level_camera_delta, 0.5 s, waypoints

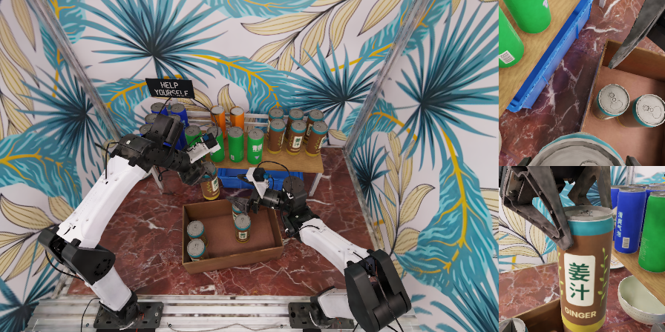R -31 616 409, -94 2 34, 34 1 94, 85. L -118 577 443, 61 74 28, 43 -2 -90, 56. Camera 896, 1 78 63, 100 -2 0

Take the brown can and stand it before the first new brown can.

R412511532499500502501 L500500500500500500488
